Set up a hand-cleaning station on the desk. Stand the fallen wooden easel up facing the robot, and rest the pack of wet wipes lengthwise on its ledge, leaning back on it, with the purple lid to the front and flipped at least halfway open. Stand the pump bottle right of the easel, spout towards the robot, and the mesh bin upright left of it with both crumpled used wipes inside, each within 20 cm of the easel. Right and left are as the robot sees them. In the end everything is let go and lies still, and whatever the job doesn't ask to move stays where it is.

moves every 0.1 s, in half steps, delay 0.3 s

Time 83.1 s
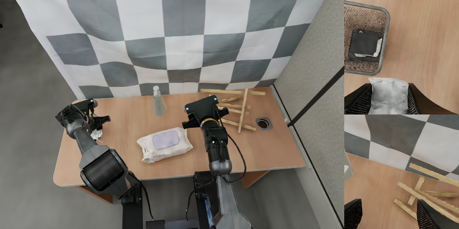C559 R524672358494559580595478523059 L411693353500596527596492528037

L451506540488512509500
L455504534489514510500
L470500524495510508500
L477502517493510511500
L478504515493508511500
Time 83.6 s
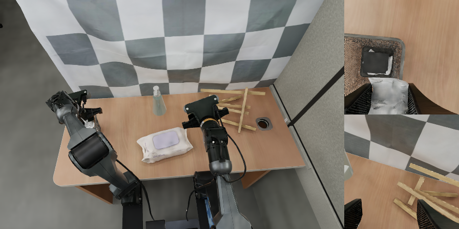C559 R524672358494559580595478523059 L403694360501598520597495523037

L478504515492508512500
L480502514493508511500
L481500513493508511500
L481500513495506510500
L481500513495506510500
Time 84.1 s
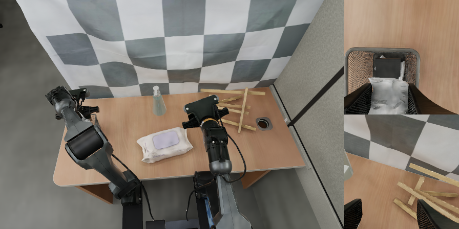C559 R524672358494559580595478523059 L398696363496599514599501517037

L483500511496506508500
L489498510498504505500
L495496508
L496494508
L498494507
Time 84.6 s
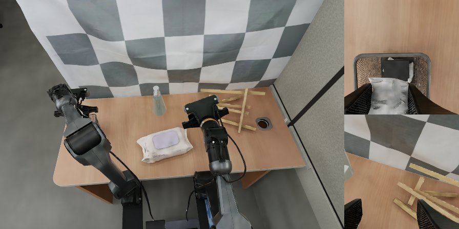C559 R524672358494559580595478523059 L395697364493599510599506514037

L498494507
L498494507
L498494507
L498494505
hold
hold
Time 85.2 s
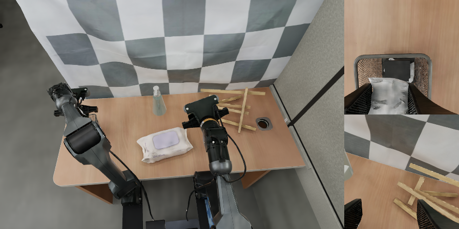C559 R524672358494559580595478523059 L395697364492599510599506513037

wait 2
L501514497497498497500
L501528497493494494500
L501552497488494492500
L502564495485494488500
L502554495486496490500
L502548495488496492500
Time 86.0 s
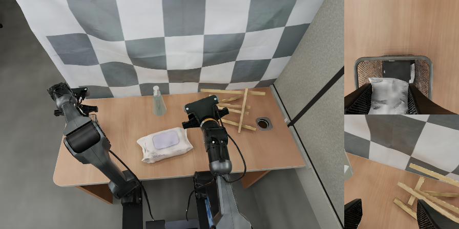C559 R524672358494559580595478523059 L395699365494600508599505514037

L502542495491498493500
L501540497492498495500
L501532497494498496500
L501528497
L500526500
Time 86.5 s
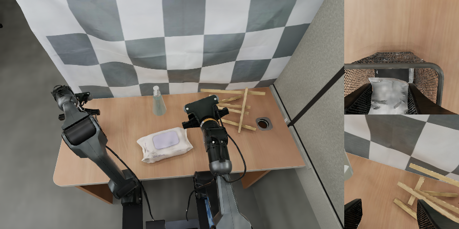C559 R524672358494559580595478523059 L395708364500600499599500514037

L500526500
L500526500
L500526500499498498500
L500526500
L499520498499498498514
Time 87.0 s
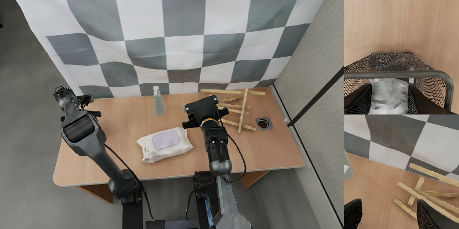C559 R524672358494559580595478523059 L396713364501600498599500514037

L499514498500498500508
L499510498
L499508498
L499508498
L499508498
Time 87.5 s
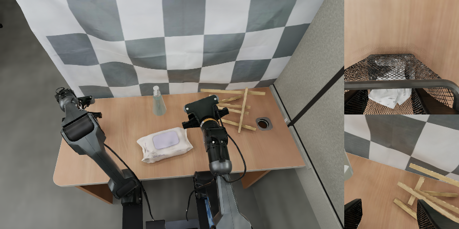C559 R524672358494559580595478523059 L396714364501600497599499514046

L499506498
L499504498
L499504498
hold
hold
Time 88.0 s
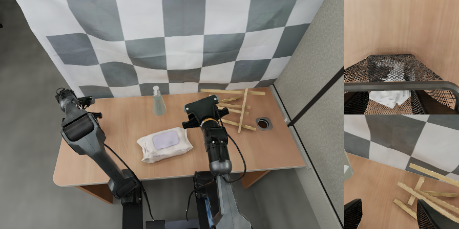C559 R524672358494559580595478523059 L396715364501600497599499514045

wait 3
R500512517500496494500 L502480499503500501500
R502524533499490485500 L502460499
R504538550501484478500 L502432499509500507500
R504558563498482473500 L499406503518500513500
R504558556499482475500 L497402503518500515500
R504560552498482473495 L502402493523498515500
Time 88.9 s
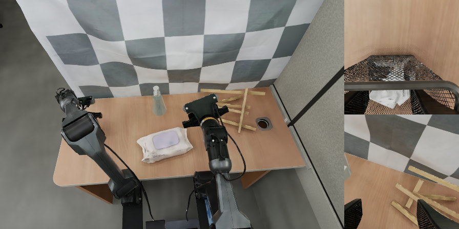C559 R524675363494559581591470528059 L396711364499600500599501515045

R505560549500482470495 L507402485525496516500
R505556541501484474500 L510412481525496514500
R504554535502486476500 L524430468525498514500
R505552530501484474500 L537442456525498514500
R505552530501484474500 L547446448527498516500
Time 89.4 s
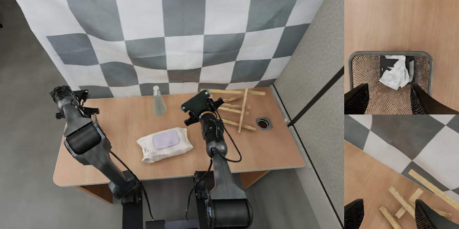C559 R525684372495560580581456538055 L397696362490599512598508516045

R503538520499490481500 L535456468521498511500
R504538516499490481500 L541460472521504509500
R504540516499490479496 L550464469521508509500
R503548518499486475500 L564462459521514511500
R500538513499488479500 L548468474517512511500
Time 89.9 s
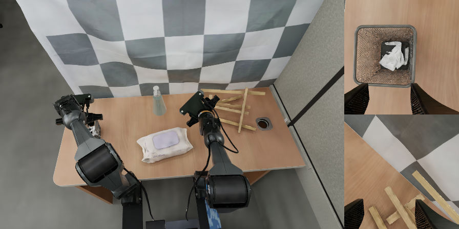C559 R525692377497560580570445545055 L404689352482596523597514519045

R502536510500488477500 L548470474517514511500
R502536510499488475500 L554472467518516513500
R502542512498488473500 L564472455518518515500
R501534508499492479500 L546476470514516510500
R500534506499492479495 L535482463517506511500
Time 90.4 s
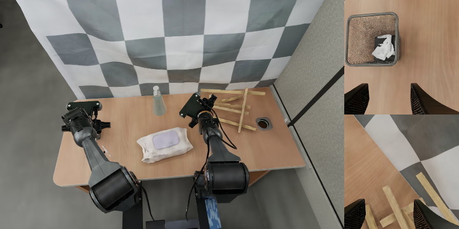C559 R526698381498560580557434550051 L414686343478592532597518514045

R502534506499492479495 L530488455519500512500
R502534506498490477500 L531492450521496511500
R501532504497492480500 L521490460519494510500
R500534506495490476500 L510486481515496507500
R503536507495488474500 L502484495510498505500
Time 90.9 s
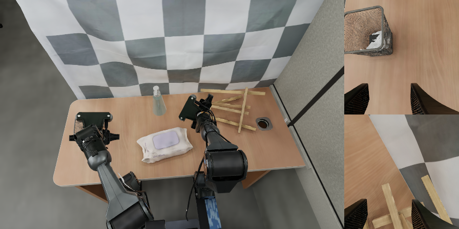C559 R527702383502559581542426553047 L423685333473586542596524512045

R503536509494488472500 L498484501506500504500
R502526506496492482500 L499484503506500504500
R501522504496494484500 L501484504506500504500
R502518506496494484500 L499484503506500504500
R503520509496494482500 L499486503
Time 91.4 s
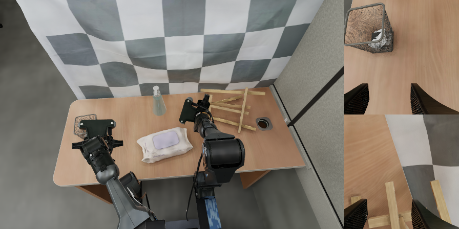C559 R527707385506560580526422557047 L424685330470584546595526515045

R502520510496492482500 L499490503
R502518512496494482500 L499490503
R501514508498496488500 L499492503
R500510504500498494500 L499494503
R499506503
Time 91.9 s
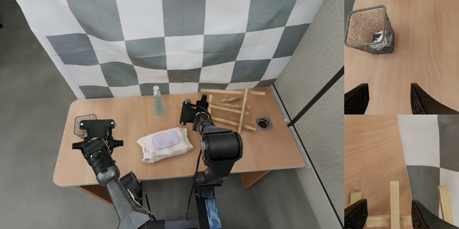C559 R528710387508562578515421560047 L424684330469583547595527516045

R498506501
R496508500
R496508500
R497506499
R499504498
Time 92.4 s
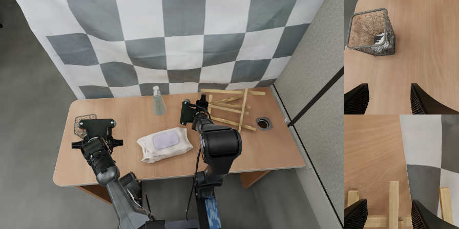C559 R528710387510561578513421560047 L424683331469582548595527516045

R499504498
R499504498
hold
hold
hold
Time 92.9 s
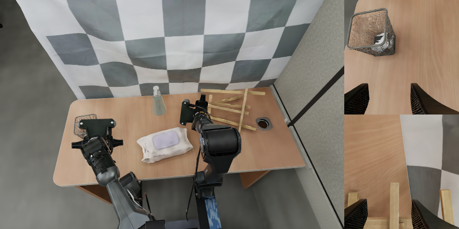C559 R528711388510561579513421560047 L424683331469582548595527516045

R502508510
R504512522
R506516532
R506510538
R508506538
R507502530
R507500525
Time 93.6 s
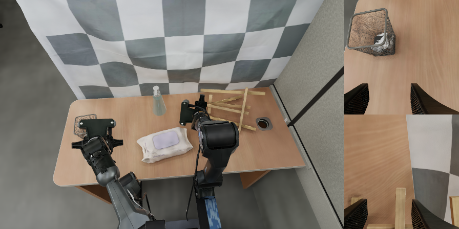C559 R528715390509563577512422562047 L424683331469582548595527516045

R506500523
R506502523
R506502523
R506502523
R507498519502502499460
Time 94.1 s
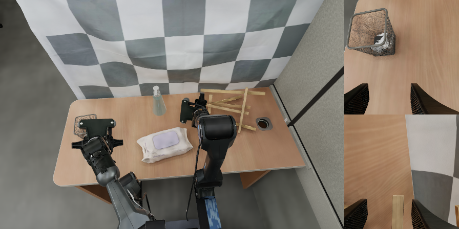C559 R528717394509563577512422562047 L424683331469582548595527516045

R506494515502502499460
R504492511502502499467
R504502500498502501487
R504504499498502501489
R504504499498502501489
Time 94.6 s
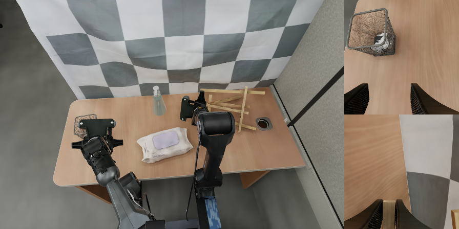C559 R528717397509561579511421560012 L424683331469582548595527516045

R504504499498502501489
R504502499
hold
hold
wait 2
R499486498 L492500495501492497500
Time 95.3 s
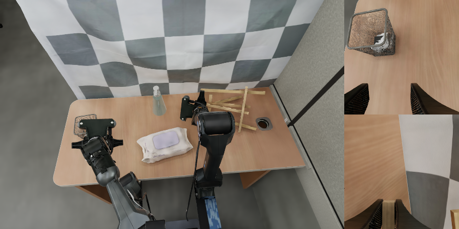C559 R529717398510561579512421560012 L424683331469582548595527516045

R499470498 L485502488500484496500
R497442493500502511490 L476502481502476495500
R494416489506506521490 L473502478504470492500
R493414492508506522490 L478502481504472492500
R490408489512508527490 L478502481505470492500
R488402485514510533490 L476502477505466492500
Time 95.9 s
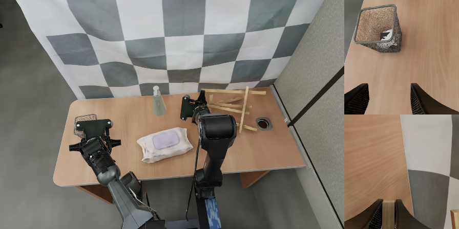C559 R529713395508565576517424563012 L420683328464582544593526526045

R490416489512508527490 L480504480505470492500
R487414483512508527490 L482502479506470493500
R485412476510510528490 L478502476504470494500
R484414474510510528490 L480504475504472494500
R478412470508512527490 L479504473504472494500
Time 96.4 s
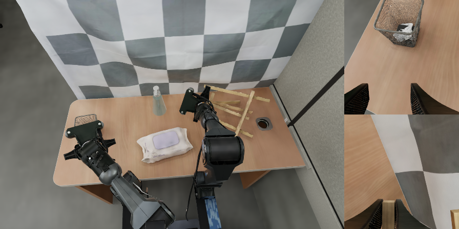C559 R526700391500564577536428560012 L416683324459582539587522545045

R476410464505512526490 L481504473504472494500
R476406458505512526490 L482502475506470493500
R469404456505510524490 L485502476506470493500
R462408456505508524490 L486502475507470495500
R461410457504508522490 L486504473507470495500
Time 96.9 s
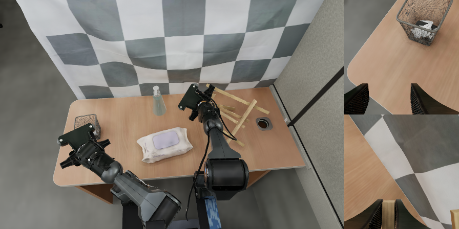C559 R523686383494563577557439555012 L412683319453582532576519562045

R472428470506506515490 L488504479505478496500
R469428473507506514490 L493504488503488497500
R461424474507504514490 L499502496
R453412471509506518490
R464426479509504514490 L503504501
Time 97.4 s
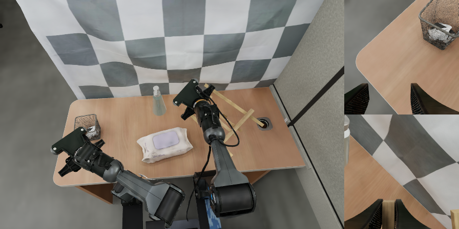C559 R516674375489564576570451552012 L409683314450582527565515575045

R460428483509502514490 L503504501
R449428485510500515490 L503502501
R439418484511500517490
R455432489511500513490
R451438495511498513490
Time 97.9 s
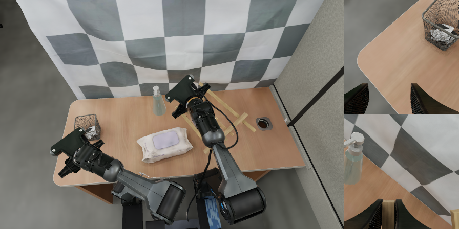C559 R507663370484564576576459550012 L409683314450582527565514575045

R439442497509496514490
R427438497510494515490
R442448500509496512490
R441452501510496511490
R432454502509494512490
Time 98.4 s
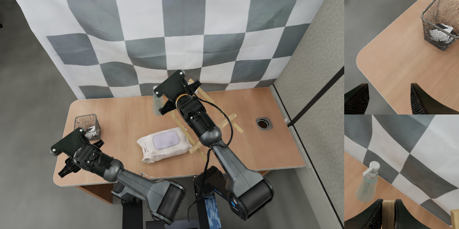C559 R495653368477560577580467550012 L409683314450582528565514575045

R419452500509494514490
R437458502509494512490
R434462501510496511490
R427462499510494511490
R414460498509494514490
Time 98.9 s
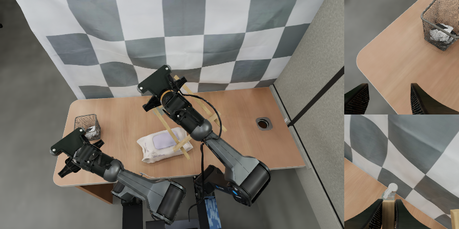C559 R481648367470557577581473552012 L409683314450582528565514575045

R434464499510494511490
R432468500510496511490
R425470498510496511490
R410468499510494515490
R431472498509494512490
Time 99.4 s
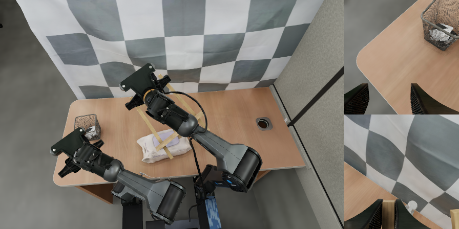C559 R468645367466554577582477553012 L409683314450582528565514575045

R429476499509496514490
R419476500512496515490
R406478501513496517490
R425478500512494515490
R425482504512496515490
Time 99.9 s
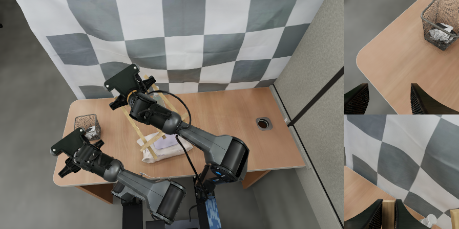C559 R454645367463552577583482552012 L409683314451582528565514575045

R418486509513496517490
R407490513514498520490
R426488506513496517490
R433494516511498517490
R436500530511502517490
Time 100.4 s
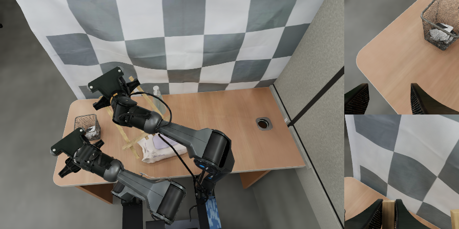C559 R439648370462548579586486550012 L409683314451582528565514575045

R430508541512504521490
R445502531510502515490
R461504540510502515490
R472504551512504515490
R475510565511508517490
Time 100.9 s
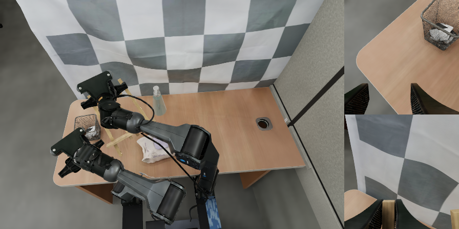C559 R427655376462543582589492545012 L409683314451582528565514575045

R478502549509504514490
R488502547509504512490
R496500546509504512490
R501500549509504512490
R501498542508504510490
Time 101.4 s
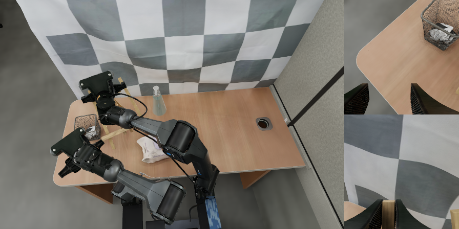C559 R425662387467539586593496537012 L409683314451582528565514575045

R496488523507498508490
R490488514508496505490
R490488512508496505490
R490494512508496504490
R492496512506496504490
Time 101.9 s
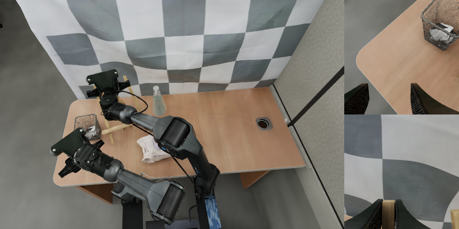C559 R428667395471537588595500531012 L409683314451582528565514575045

R493494509506496504490
R492494507505496502490
R492496507505496502490
R492500507505494502490
R491498503504494500490
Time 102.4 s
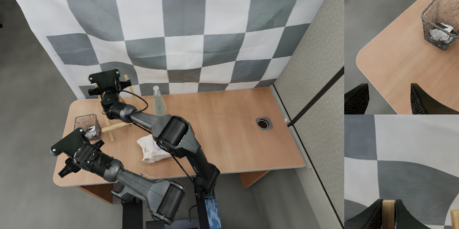C559 R428668398472535589596502529012 L409683314451582528565514575045

R489498500504494500490
R490498497504494499490
R488498496504494499490
R490498495504494499490
R490498495504494499490
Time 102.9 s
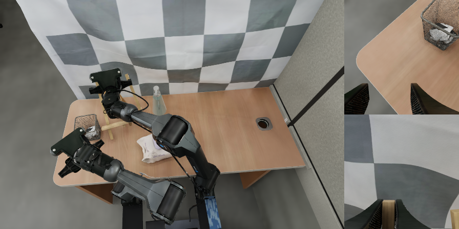C559 R429668400472534590596503528012 L409683314451582528565514575045

R490498495502494499490
R492498496
R494498496
R497498497
hold
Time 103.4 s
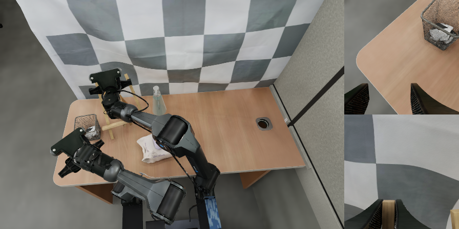C559 R428668399471533590595502530012 L409683314451582528565514575045

hold
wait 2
R497504499504500500490
R497510499509500501490
R500510500507502502490
R503516501
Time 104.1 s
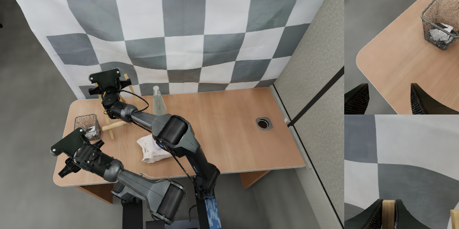C559 R428668399470533590595502531012 L409683314451582528565514575045

R500500500500500500490
hold
hold
hold
hold
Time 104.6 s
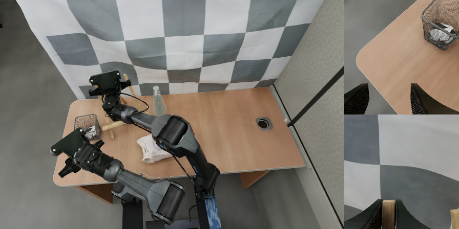C559 R427668399469529590595501532012 L409683314451582528565514575045

R502502499500502500531
R502502499501502502531
R503502501501502502524
R503500501500502500505
hold
